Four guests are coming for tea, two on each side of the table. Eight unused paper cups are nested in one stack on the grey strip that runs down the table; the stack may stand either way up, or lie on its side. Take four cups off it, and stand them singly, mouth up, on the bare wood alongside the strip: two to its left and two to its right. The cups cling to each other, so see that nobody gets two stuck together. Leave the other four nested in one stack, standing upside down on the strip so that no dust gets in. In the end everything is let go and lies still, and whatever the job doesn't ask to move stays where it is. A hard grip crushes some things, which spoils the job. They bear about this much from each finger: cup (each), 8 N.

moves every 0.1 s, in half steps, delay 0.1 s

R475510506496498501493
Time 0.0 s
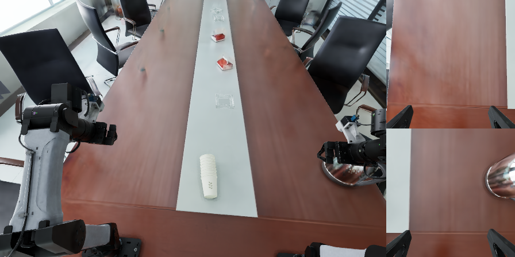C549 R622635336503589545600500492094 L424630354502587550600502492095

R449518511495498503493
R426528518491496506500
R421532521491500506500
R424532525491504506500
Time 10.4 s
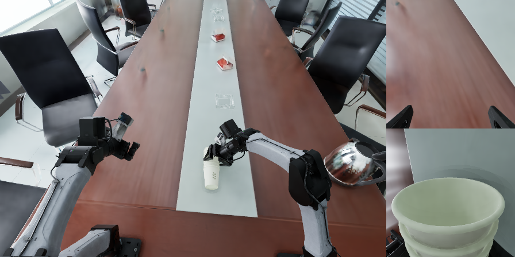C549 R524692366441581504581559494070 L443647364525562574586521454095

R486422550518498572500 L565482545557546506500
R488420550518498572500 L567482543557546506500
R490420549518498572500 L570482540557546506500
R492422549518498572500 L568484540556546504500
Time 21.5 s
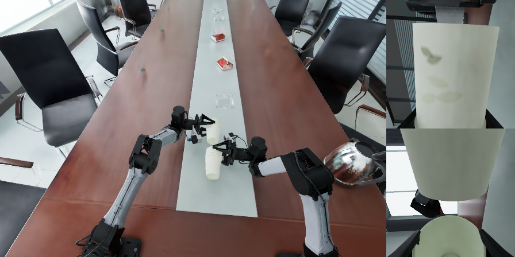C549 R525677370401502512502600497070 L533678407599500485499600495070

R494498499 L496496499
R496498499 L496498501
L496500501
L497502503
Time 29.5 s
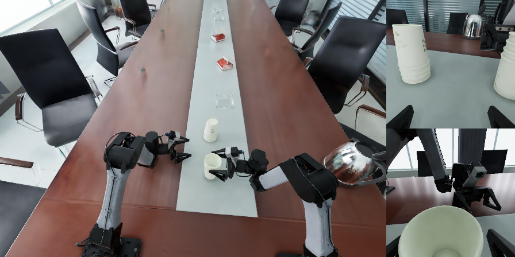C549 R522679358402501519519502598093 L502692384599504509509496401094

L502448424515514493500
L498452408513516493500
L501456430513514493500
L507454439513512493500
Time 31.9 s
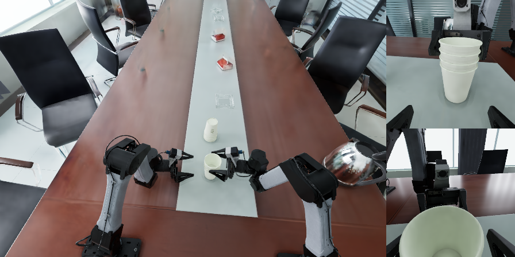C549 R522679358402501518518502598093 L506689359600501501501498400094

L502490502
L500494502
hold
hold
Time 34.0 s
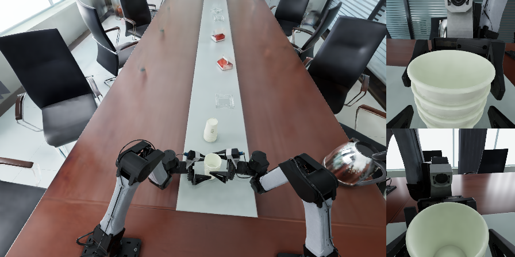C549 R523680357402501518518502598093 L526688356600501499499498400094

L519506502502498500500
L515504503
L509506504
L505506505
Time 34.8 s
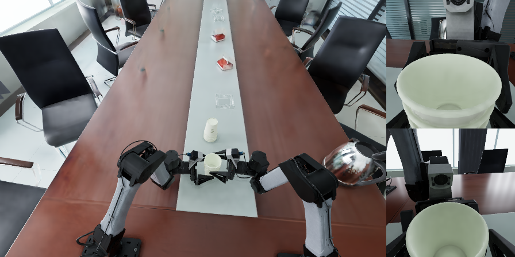C549 R523680357402501518518502598093 L528687356600500500500499400094

L502510502
L500512500
L500512500
L500508498
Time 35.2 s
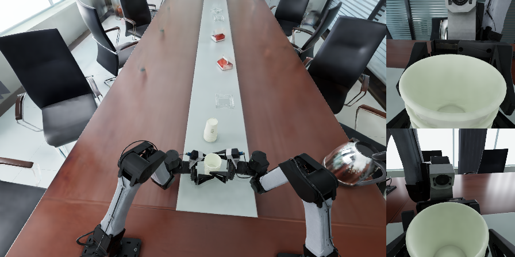C549 R523680357402501518518502598093 L528688356600501500500499400094

hold
hold
hold
R500498500500500500480 L500498500502500500476
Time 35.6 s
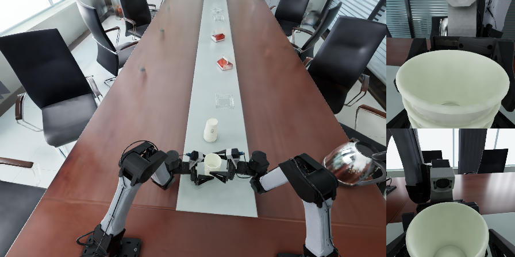C549 R523680357402501518518502598093 L528688356600501500500498400094

R500498500500500500480 L500498500502500500476
R500498500500500500488 L500498500500500500486
hold
hold
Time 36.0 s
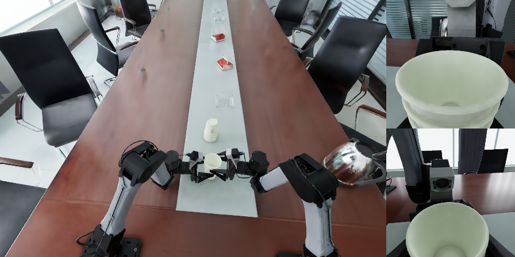C549 R523679357402501518518502598074 L528688356600501500500499400070

hold
R500500500500500500493 L500498500500500500494
R500500500500500500493 L500498500500500500494
hold
hold
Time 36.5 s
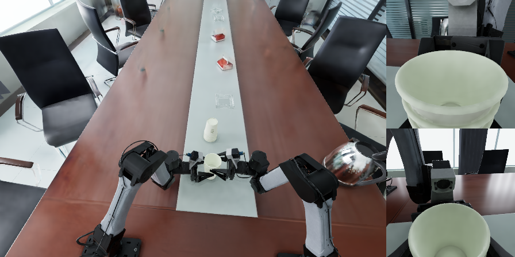C549 R523679357402501518518502598070 L528688356600501500500499400067

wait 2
R500498500498500498500
R500496500495500497500
R500480502
R500462502
R497434505500500502500
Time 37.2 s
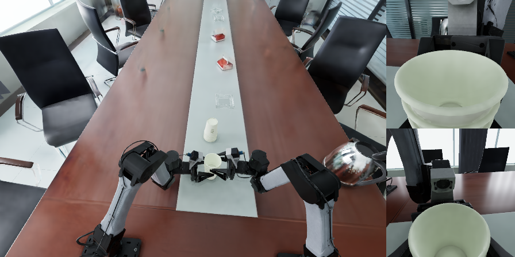C549 R523679357402503518518504598070 L529688356600500500500499400067

R496408509505500503500
R496416509507500505500 L498510500
R496400509510500506500 L498520498495500505500
R494386510512498508500 L498526498493500506500
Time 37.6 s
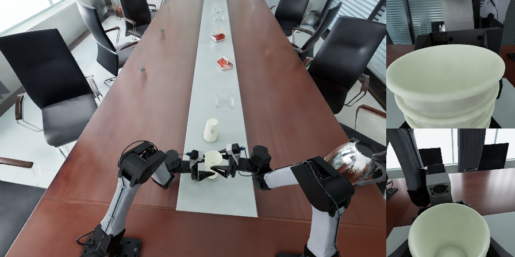C549 R523669357402504519519504598070 L529686356600499500500501400067

R495414507505500505500 L497518497
R497426507 L497512497
R497432505494500499500 L498504498
R497450507493498497500
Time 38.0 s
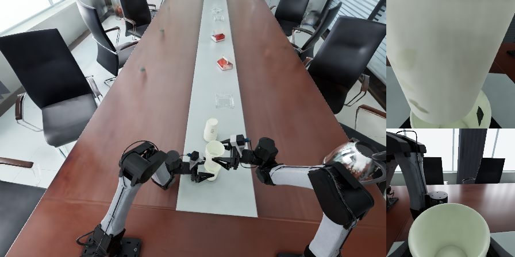C549 R523655357402500519519500598070 L529688356600501500500499400067

R497456507 L476478501
R497474507 L451460500
R495488505493498497500 L445454502
R495488503 L442444525503496497500
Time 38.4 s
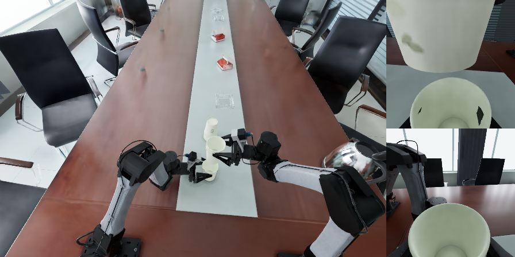C549 R523650357402502519519502598070 L523688355600502501502497400067

R497484503 L448438544507494494500
R497482505 L446442553507492496500
R497510505 L449460564503490497500
R497536505500500500500 L456474571502490500500
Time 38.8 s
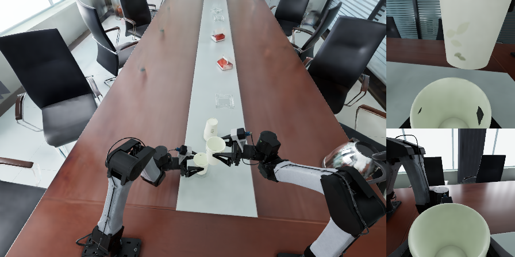C549 R523651357402503519519503598070 L514683363600501508508498400067

R497564503498500500500 L462484578502490500500
R497568505 L474488559500494500500
R497574505493500497500 L472496559498492500500
R497560505 L467500563498490502500
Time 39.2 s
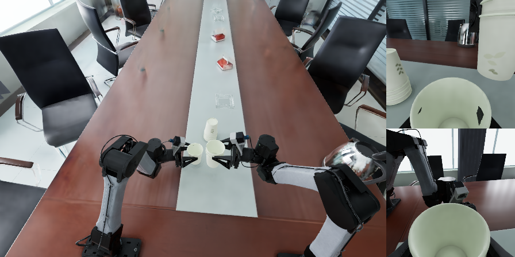C549 R523658357402504519519505598070 L509681374599501514514499401067

R499560504 L459498576498488502500
R499568504 L453494586500484502500
R498572502 L455494586500484502500
R498566502 L457498583498484502500
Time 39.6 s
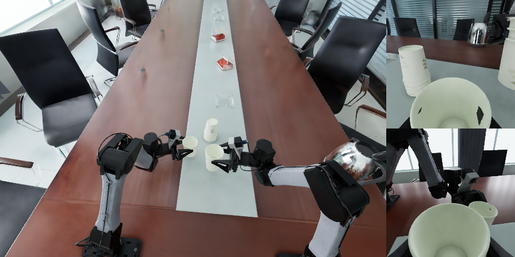C549 R523666357402504519519505598070 L502681386597501522522499403067

R498548502 L469498562498488500500
R498548502 L467498565500486500500
R498554502 L464496569500484500500
R500566502 L457494585500482502500
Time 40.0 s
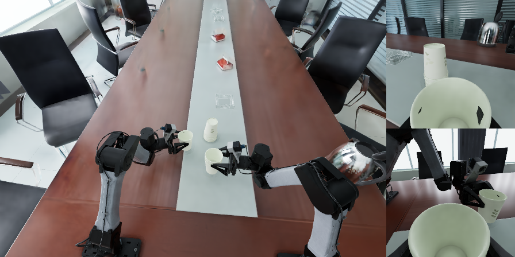C549 R523671357402503519519504598070 L497682395596502528528499404067

R500558500 L464490567500484502500
R500540500502500502500 L462492570500484502500
R500522500507498505500 L462496570498484502500
R500520500507500505500 L455496586500482502500
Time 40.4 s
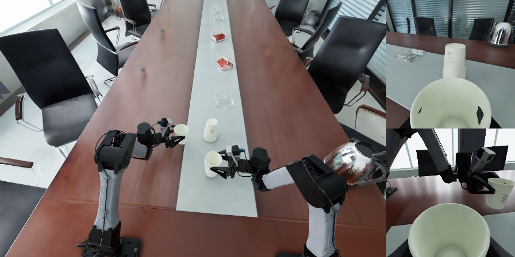C549 R523676357402503519519503598070 L492681405594502535535499406067

R498524500 L447494594500480502500
R498522500 L445496594498478502500
R500520500 L448496589498480502500
R500522500 L465498563498486500500
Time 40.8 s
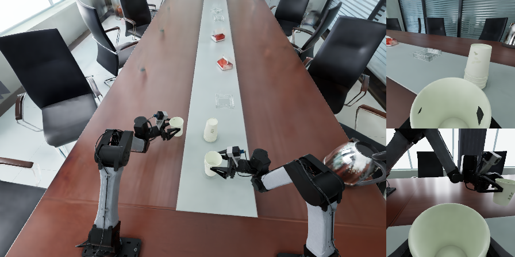C549 R523676357402501519519500598070 L484681419590503543543499410067

R500524500 L469508554498488500500
R500522500 L473518547498488500500
R500514500 L472520549498488500500
L471516545500488502500
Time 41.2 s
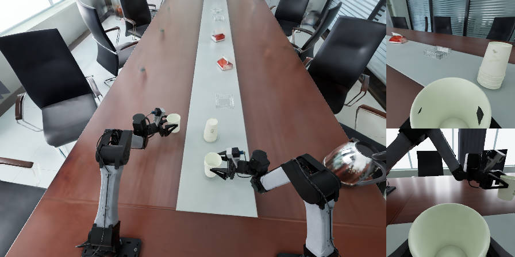C549 R523679357402501519519502598070 L481684425588504547547498412067

L474506539502490502500
L485502526502494502500
L496502517
L500506510
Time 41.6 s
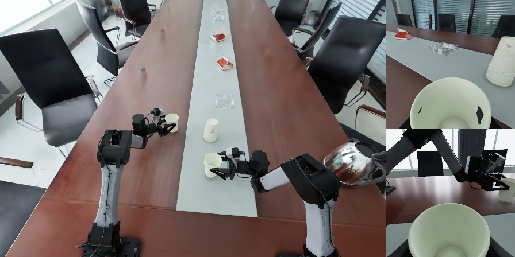C549 R523678357402501519519502598070 L479687429587505550550497413067

L504506509
L508506508506500501500
L508502508506500501500
L506502509506500501500
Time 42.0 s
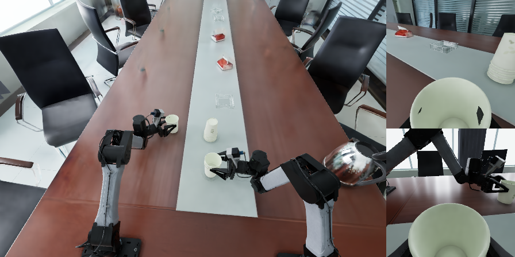C549 R523678357402501519519502598070 L479689429586505550550497414067

L506502507
L504502507
L503502505
L503502505
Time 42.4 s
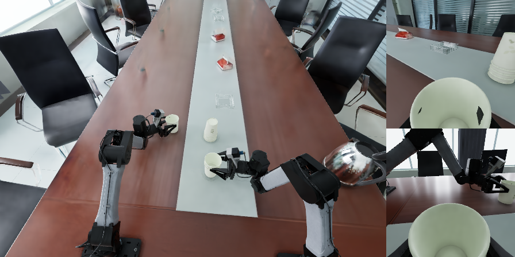C549 R523678357402501519519502598070 L479689429587504550550499413067

L503502505
L501500504
hold
hold
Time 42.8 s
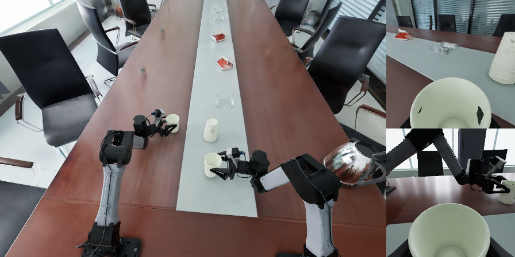C549 R523678357402501519519502598070 L479689430587504550550500413067

hold
L498500502498500498528
L498500502498500498528
L500498500500500500517
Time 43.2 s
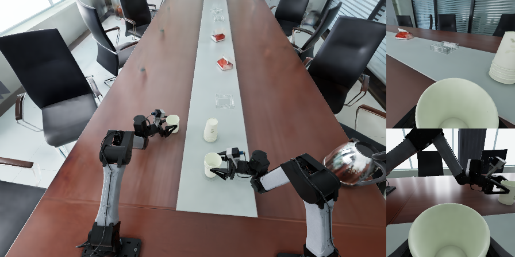C549 R523678357402501519519502598070 L479690430586505550550498413093

L500492500
L500490500
L500490500
R500508500 L489464486502502500500
R500516500 L478440474500504498500
R500516502 L477432470
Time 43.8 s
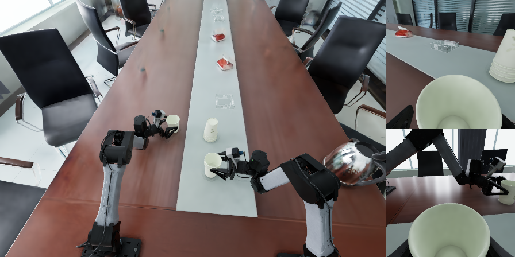C549 R523680357402502519519503598070 L479692428586506550550496414094

R498510502 L466404468504504499500
R498500502507500503500 L457392471506504499500
R498496502509500502500 L451394464504504499500
R499496504509500502500 L463418469
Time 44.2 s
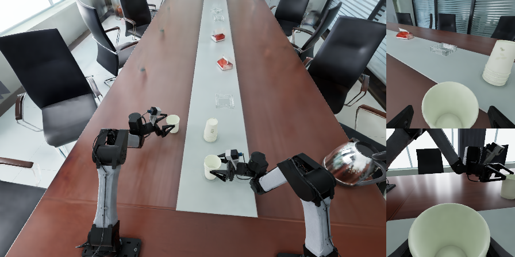C549 R523683357402502519519504598070 L473679425586505550550497414094

R499496504507500503500 L482438447504510499500
R499496504 L500454424504516499500
R497496505 L508458404506522499500
R497496505 L515452400512524497500
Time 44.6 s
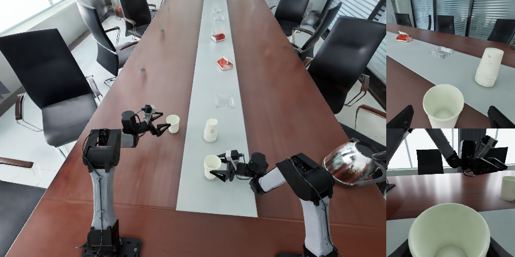C549 R523683357402501519519502598070 L472676417588506547547494412094

R497496505 L521452401516526497500
R498496502 L527460400514526497500
L524466421512522497500
R500498500502500500524 L526468421512522497500
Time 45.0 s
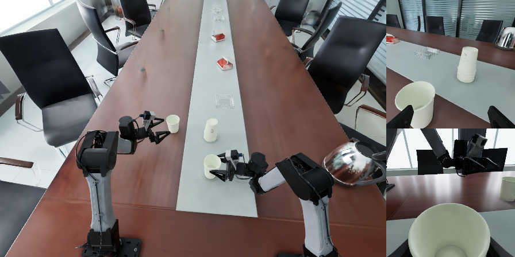C549 R523683357402501519519502598070 L474674404592504538539495408094

R500498502502500500524 L532468413512524497500
R500498502502500500515 L535472400510526498500
L531470415510524498500
L529470416510524498500
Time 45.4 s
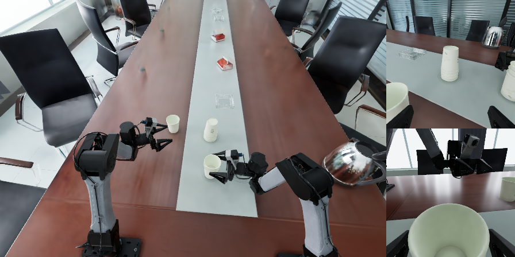C549 R523682357402501519519502598093 L479674392596503529529496405094

L528472412510524498500
L531478399508524498500
L527476416510522498500
R498506500 L525476417510522498500
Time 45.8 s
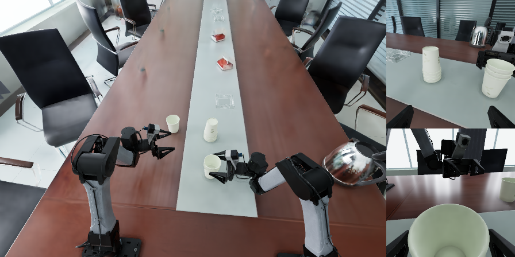C549 R523682357402501519519501598093 L483673380598503520520496402094

R498514502 L524478415509522496500
R498520502500500502500 L529482399507524496500
R500520502 L525480417507522496500
R502522498 L532482419508520498500
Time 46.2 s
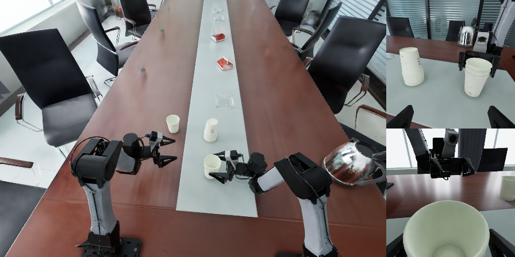C549 R523686358402502519519502598093 L488674367600501509509496401094

R503520495500500502500 L536482422510520498500
R502522491 L544490413507520496500
R503516493 L559500434507516496500
R503506493 L569508460505508497500
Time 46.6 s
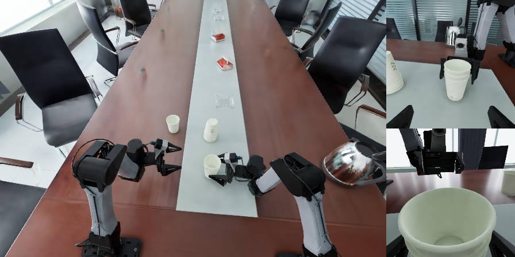C549 R523690357402502519519502598093 L495674357600501500500498400094

R501500496 L577518485
R501498496 L559522499500498500500
R501500496 L561516509498496500500
R503500495 L568512510
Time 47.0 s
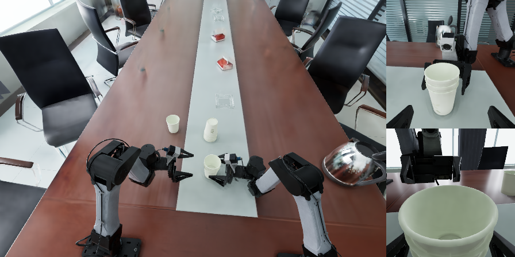C549 R523689357402501519519501598093 L507677353600500495495499400094

R501502496 L574516508496494501500
R501504496 L552516503495494503500
R501506496 L542512505493492504500
R502506498 L539506510495492503500
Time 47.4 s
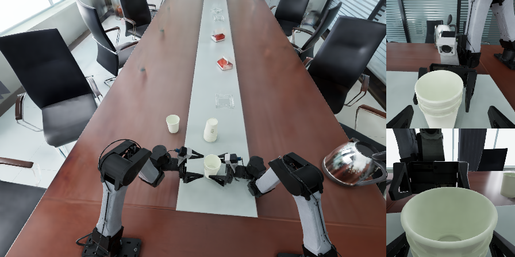C549 R523689357402500519519500598093 L518678353600501495495498400094

R502504498 L543504509496494501500
L542506503
L531512501495496503500
L517508504495496503500
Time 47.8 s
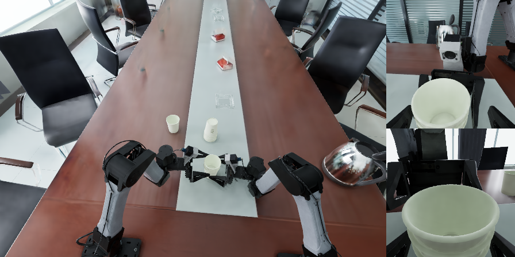C549 R523689357402501519519502598093 L524678354600501497497499400094

L514506507496496501500
L512504510498496500500
L514502509
L516500509500496500500
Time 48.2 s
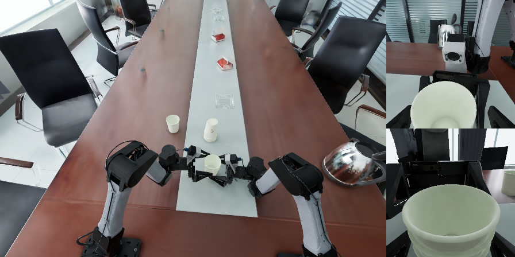C549 R523689357402501519519502598093 L526678355600501499499499400094

L518500508
L513502505
L507506505
L502506502
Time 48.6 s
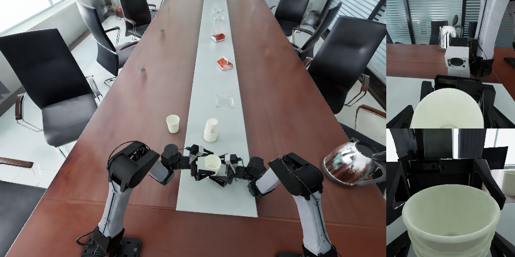C549 R523689357402501519519502598093 L529677356600500500500500400094

L500506502
L500506500
L500506500
L500504500
hold
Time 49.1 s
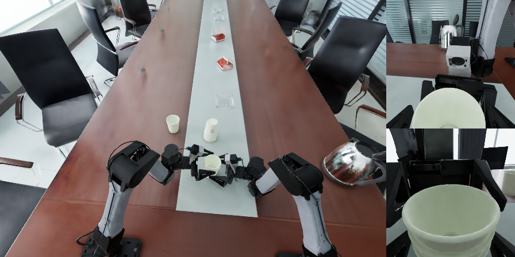C549 R523689357402501519519502598093 L529678356600501500500499400094

hold
hold
hold
R500500500500500498477 L500500498502500500480
R500500500500500498477 L500500498502500500480
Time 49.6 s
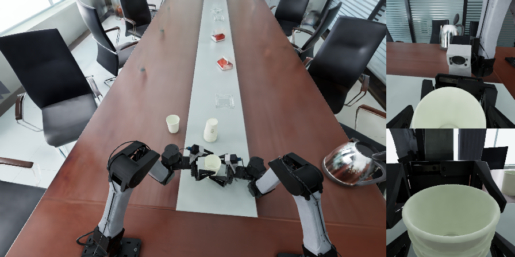C549 R523690357402501519519502598084 L529678356600501500500499400086

R500500500500500498486 L500500500502500500488
hold
R500496500
R500494502
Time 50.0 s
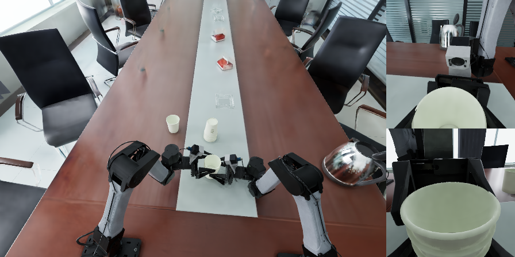C549 R523690357402502519519503598071 L529678356600501500500499400074

R500492502502500502494 L500500500500500498494
R500492502502500502494 L500500500502500498494
R498490500
R498490500
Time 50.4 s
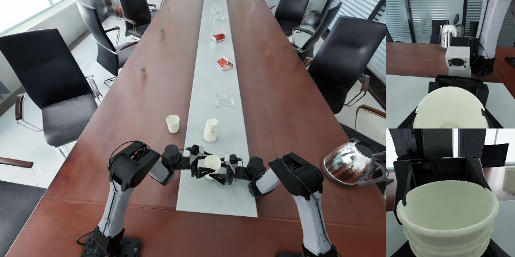C549 R523691357402502519519503598067 L529678356600500500500499400070

R500490500
R500492502
R500492502 L500478498502500498500
R498492500 L500458498505500497500
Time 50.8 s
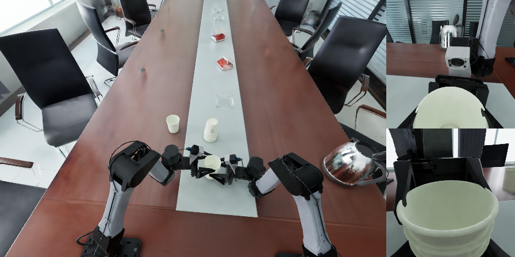C549 R523691357402502519519503598066 L529678356600500500500499400070

R498492500 L498442498505500497500
R500492500 L498428498505500497500
L497410497505500497500
R500508500 L497398497505500495500
R500518500 L497380495505500495500
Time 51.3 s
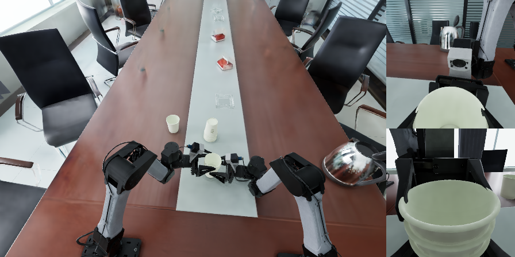C549 R523686357402499519519499598066 L529672356600501500500498400070

R500524500493500495500 L497368495507500494500
R500520500495500497500 L497400497
R500516500 L500414498
R500512500 L498422498495500503500
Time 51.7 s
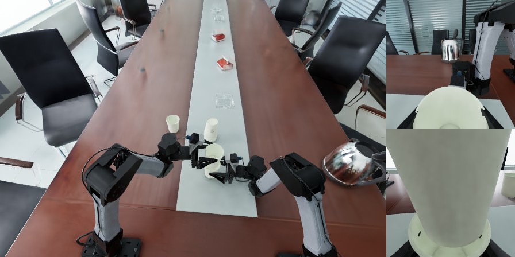C549 R523688357402501519519502598066 L528655356600497500500504400070

R526492496 L497428497
R550470493498500498500 L497432495
R557462490 L497452495
R565444508504504501500 L497470497
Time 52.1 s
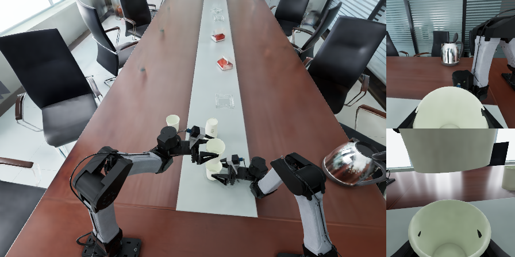C549 R529690356402504520520506598066 L528648356600498500500503400070

R562442523507504503500 L497476497
R568452532507506503500 L497472497
R548464522 L497468497
R543474529504504501500 L497492497502500498500
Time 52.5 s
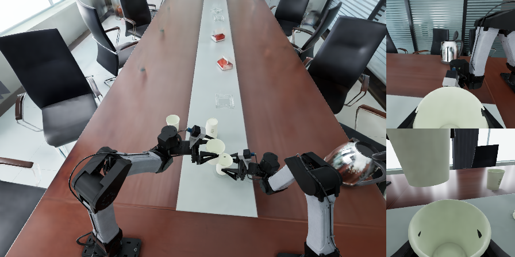C549 R541686362404503526526506596066 L529649356600500500500500400070

R543478540504506501500 L497516497500500498500
R551482554504508499500 L497542497498500500500
R548486551502508500500 L497552497
R550492549500508500500 L497564497495500503500
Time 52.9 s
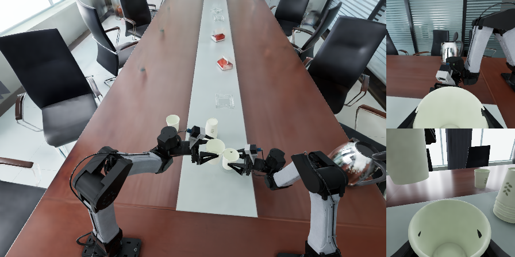C549 R548684370405503531531504595066 L528652356600500500500501400070

R551496546500508500500 L497556497
R557498553500510500500 L495552497
R546498541500508500500 L495540497
R549498545498510498500 L495542495
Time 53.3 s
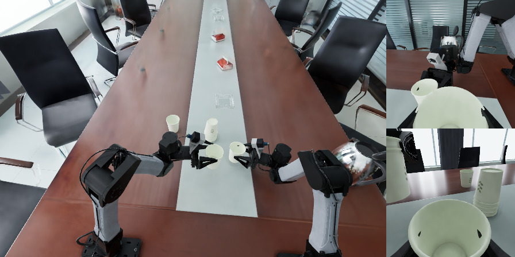C549 R557683378407503537537504593066 L528660356600501500500499400070

R549498547498508498500 L497544495
R558496557500510498500 L495552497
R546498543500508500500 L495546497
R549502545498510500500 L495542495
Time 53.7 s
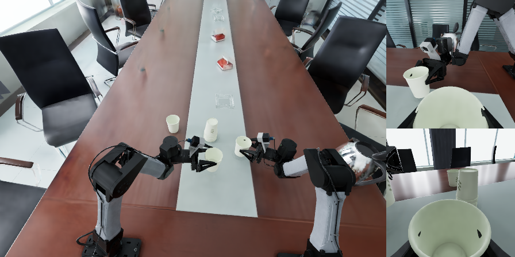C549 R566683386410503543543504590066 L528666356600501500500499400070

R549502547498510500500 L495542495
R556498557498512500500 L495550495
R547496545498510500500 L495546495
R553498548498512498500 L497538497
